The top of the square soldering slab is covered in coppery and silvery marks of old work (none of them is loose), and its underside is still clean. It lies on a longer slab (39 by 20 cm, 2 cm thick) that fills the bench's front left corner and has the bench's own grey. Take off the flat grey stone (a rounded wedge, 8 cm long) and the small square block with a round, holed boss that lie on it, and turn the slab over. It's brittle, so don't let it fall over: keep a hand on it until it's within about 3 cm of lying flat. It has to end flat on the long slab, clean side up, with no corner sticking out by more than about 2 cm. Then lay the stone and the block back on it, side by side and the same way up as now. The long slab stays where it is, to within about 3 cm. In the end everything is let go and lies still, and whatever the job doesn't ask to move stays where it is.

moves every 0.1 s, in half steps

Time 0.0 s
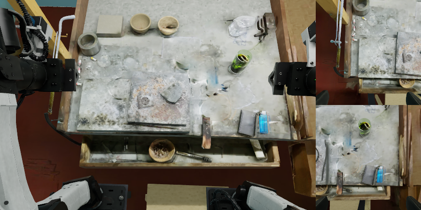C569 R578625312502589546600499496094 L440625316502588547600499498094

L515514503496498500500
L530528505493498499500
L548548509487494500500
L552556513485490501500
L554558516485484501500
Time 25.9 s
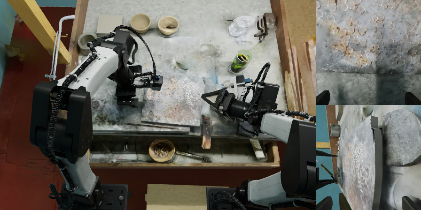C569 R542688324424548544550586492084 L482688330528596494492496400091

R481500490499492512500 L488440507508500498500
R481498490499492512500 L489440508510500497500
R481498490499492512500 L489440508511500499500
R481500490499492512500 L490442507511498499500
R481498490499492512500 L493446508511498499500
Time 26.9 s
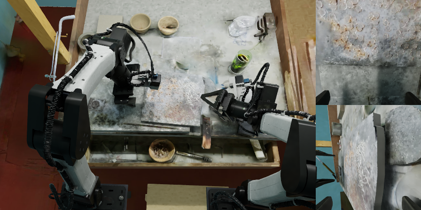C569 R541688323422546543548587493084 L481685330528596493492495400091

R487500493499496507500 L495454512511498499500
R494500497 L495454512511498499500
L494460510508498498500
L494472506506498499500
L496478505
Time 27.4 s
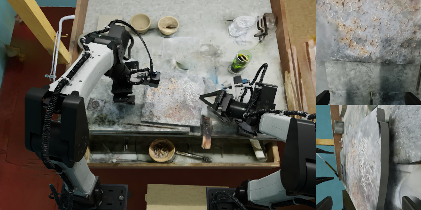C569 R540688323421545542547588494084 L481682331528596495493497400091

L496478505
L496478505
L497478504
L497478504
L497478504
L497478504
L497478504
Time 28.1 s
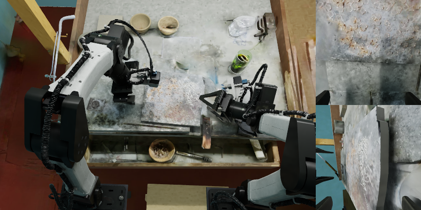C569 R540688322421544542546589494084 L481682331528596496493498400091

L497480504
L497486504
L497492504
L499496503
hold
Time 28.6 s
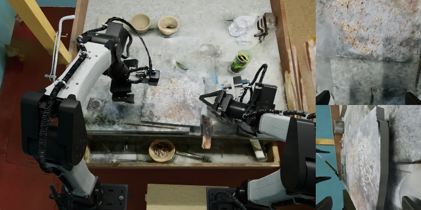C569 R540688322421544542546589494084 L480679331529596498493500400091

hold
hold
R493500504 L496496502499494503500
R488502507 L492490502499488503500
R475504513 L478484498497472506500
R467504520 L468478495495456507500
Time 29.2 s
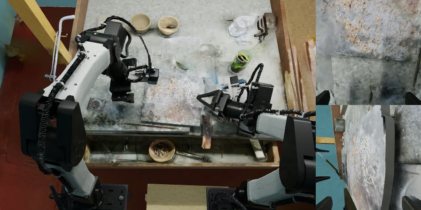C569 R536688322419543540545589494084 L479678331529596499498499400091

R464506526 L455480492492446511500
R468506533503506496500 L447486490491440514500
R474506536504510495500 L442498485488438516500
R477504537504510495500 L440506482486438516500
R486494533503510494484 L439514478484438517500
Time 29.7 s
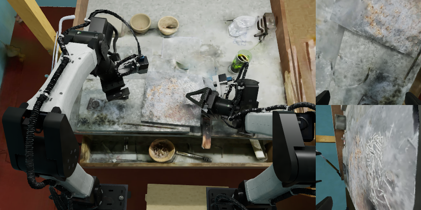C569 R528690325418543538544589493080 L471672331525597506531498405091

R494484528503510494485 L438518477483436518500
R494462523507506496475 L436520478484436517500
R493438522511500499483 L436520478484436517500
R492416523516498500474 L436520478486436516500
R491396530522498502483 L439522478486438516500
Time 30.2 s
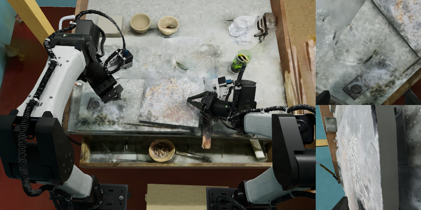C569 R528691323422550538547587484042 L461672329517598507563495422091

R492386536524498503474 L439526478486438516495
R491382539524498503482 L439528478486438516495
R489380540524498503477 L439532478486436516500
R490386537522498502483 L441534479487436518500
R488386538523500497481 L445538482487438518500
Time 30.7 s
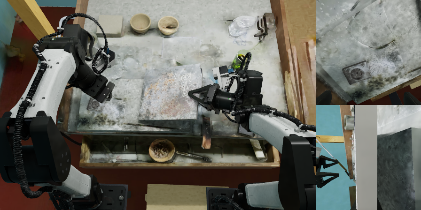C569 R526676325418543537544590493013 L452675327510599504586493450088

R494400535518504488488 L450542483489440517500
R497406533519506490488 L460538489492454515500
R488388536526504481488 L468540495494462514500
R478372539532504474490 L473538501496466514500
R479372541532502476490 L477538503496472514500
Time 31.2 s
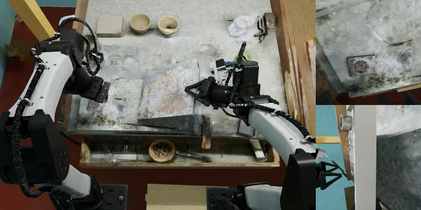C569 R522670326424554536554584490013 L448677324506600502596495471088

R472372540530504468490 L479534502498480513500
R464372539528504460490 L483534502497486511500
R452368537528504451490 L485532501497490511500
R446370535527506449490 L485530501497492511500
R448368539528506455490 L485530501497494511500
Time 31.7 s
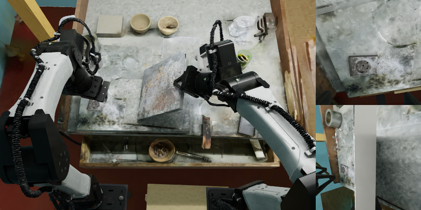C569 R513660327443575534578562491013 L447678324505600502597496476088

R450364542529506464490 L485530501496494509500
R457366543529508473490 L488530502496496509500
R460354544534508484490 L488530502496496509500
R473364544537510496490 L488530502496496509500
R469348548541510501490 L488530502496496509500
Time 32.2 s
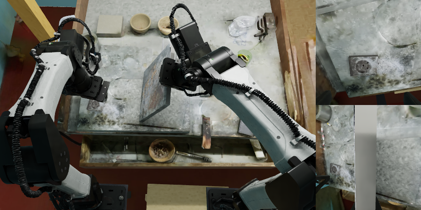C569 R505653327463588531591541492013 L447678325504600502597496476088

R475356552541510510490 L488530502496494509500
R479364554542508514490 L489530501498496508500
R468350555545508512490 L491524500497496506500
R473358551543508513490 L494516501
R473362551544506515490 L496514502
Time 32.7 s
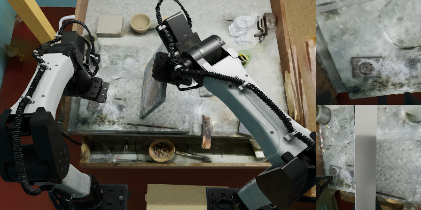C569 R502648328469589532593535492013 L446680324502600501598499478088

R477368546544506519490 L496514502
R472348545546502510490 L496514502
R472350545546502510490 L496514500
R474356548546502514490 L497514499
R471346543549498510490 L497512499
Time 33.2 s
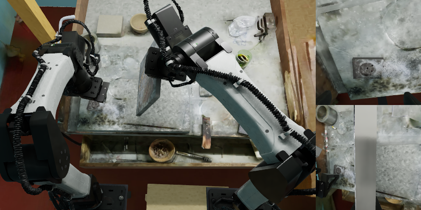C569 R498643329471590533594532495013 L445680325501600502598499478088

R480358538545500508490 L497510499
R482366539544500510490 L499510498
R490378528546488505490 L499510498
R497386520543476495490 L499510498
R502388517545464492490 L499510498
